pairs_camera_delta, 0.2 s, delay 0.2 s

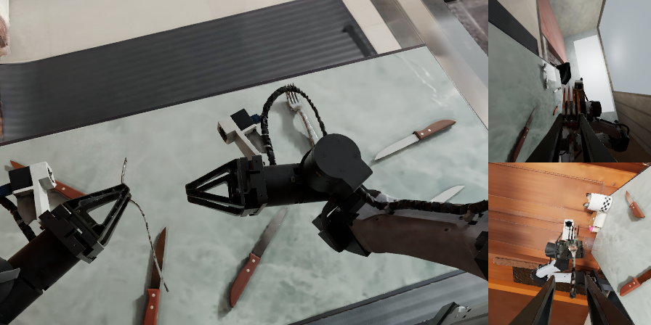R -66 41 502, -99 8 -13, -10 30 95, 43. L -165 44 499, 66 -64 40, 22 -34 -91, 25. Camera 701, 0 -45 -89

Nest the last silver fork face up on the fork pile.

R: position x=-3 y=-15 z=-16 rotation rx=+2.4 ry=-2.3 rz=+3.4 grip=-1 | L: position x=+7 y=-42 z=-23 rotation rx=+7.8 ry=+2.0 rz=-7.2 grip=-25
